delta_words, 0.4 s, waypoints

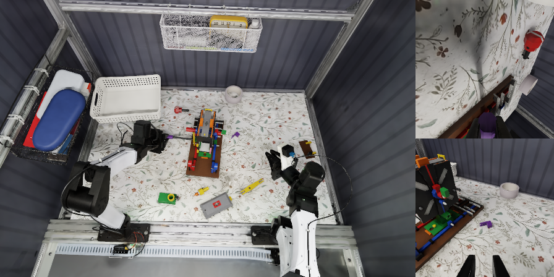R 254 780 366, -46 25 85, 88 1 47, 19. L -177 905 505, 41 67 62, 9 -70 70, 16. Camera 981, 1 88 48, 100 -2 0

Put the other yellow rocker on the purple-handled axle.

R tipaway 0 close 1 L right 12 down 2 near 1 tipright 1 close 16
